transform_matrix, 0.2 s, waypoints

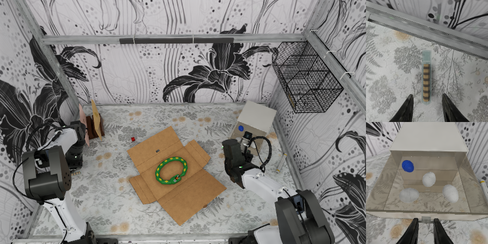R 362 -302 128, 75 -43 -50, -49 -87 0, 21. L 312 466 66, -17 47 -87, 94 34 0, 39. Camera -117 -38 910, 63 0 -78, -1 -100 0
right matrix: 0.433 -0.495 0.754 0.362 -0.247 -0.869 -0.429 -0.302 0.867 0.000 -0.498 0.128; gripper: 0.021
left matrix: -0.297 0.940 -0.165 0.312 0.817 0.340 0.466 0.466 0.494 0.003 -0.869 0.066; gripper: 0.039

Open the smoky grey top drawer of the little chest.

right matrix: 0.441 -0.496 0.748 0.360 -0.251 -0.868 -0.428 -0.304 0.862 0.002 -0.508 0.126; gripper: 0.000
left matrix: -0.301 0.939 -0.168 0.312 0.814 0.345 0.468 0.466 0.497 0.005 -0.868 0.066; gripper: 0.040
